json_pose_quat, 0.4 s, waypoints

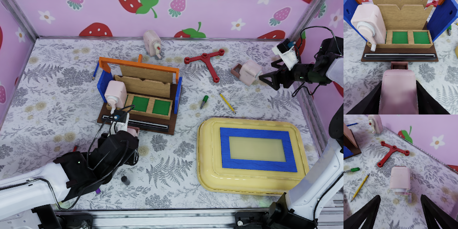R 493 -380 101, 57 55 -62, 70 -71 1, 80. L 243 119 78, 71 -13 -70, -19 -98 -1, 56. Camera 0 -3 696, 47 -3 -88, -2 -100 3
{"right": {"position": [0.493, -0.380, 0.101], "rotation": [0.161, -0.830, -0.345, -0.408], "gripper": 0.080}, "left": {"position": [0.243, 0.119, 0.078], "rotation": [0.033, 0.916, -0.089, 0.389], "gripper": 0.056}}

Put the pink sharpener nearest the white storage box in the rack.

{"right": {"rotation": [0.161, -0.830, -0.345, -0.407], "gripper": 0.079}, "left": {"position": [0.265, 0.115, 0.079], "rotation": [0.036, 0.915, -0.087, 0.392], "gripper": 0.014}}
